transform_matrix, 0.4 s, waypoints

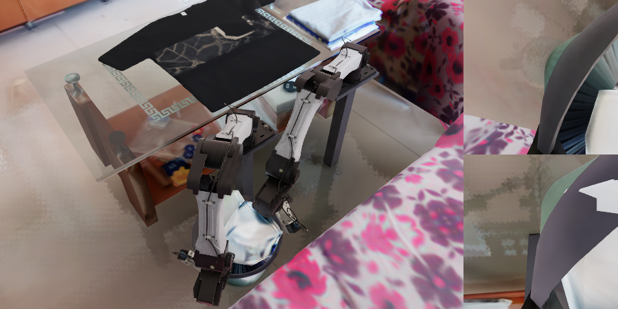R -134 242 243, 17 7 -98, 3 100 8, 3. L -194 478 230, 23 -17 -96, 49 -83 26, 6. Camera -642 733 1339, 53 -38 -76, -61 -79 -3
right matrix: -0.985 0.027 0.173 -0.134 0.040 0.997 0.069 0.242 -0.171 0.075 -0.982 0.243; gripper: 0.003
left matrix: 0.840 0.493 0.229 -0.194 0.533 -0.829 -0.169 0.478 0.107 0.264 -0.958 0.230; gripper: 0.006

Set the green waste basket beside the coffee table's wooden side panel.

right matrix: -0.986 0.029 0.163 -0.135 0.042 0.996 0.076 0.243 -0.160 0.082 -0.984 0.242; gripper: 0.033
left matrix: 0.830 0.506 0.234 -0.193 0.548 -0.818 -0.175 0.476 0.103 0.273 -0.956 0.231; gripper: 0.000
